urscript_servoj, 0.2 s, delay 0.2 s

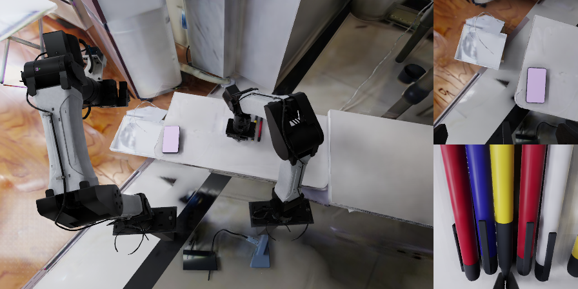R joints 22 105 63 -49 0 37, 287 -116 14, -1 0 -100, -27 -96 1, 3. L joints 12 77 97 -83 7 11, 280 269 304, 47 -2 -88, -1 -100 2, 95. Camera -159 -13 841, 46 -1 -89, -5 -100 -1
servoj([0.3816, 1.8366, 1.1039, -0.8500, 0.0034, 0.6499]) # right
rq_move(246) # right
servoj([0.2122, 1.3436, 1.6961, -1.4454, 0.1190, 0.1844]) # left
rq_move(0) # left

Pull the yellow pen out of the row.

servoj([0.4675, 1.7020, 0.9830, -0.8623, -0.0050, 0.7571]) # right
rq_move(197) # right
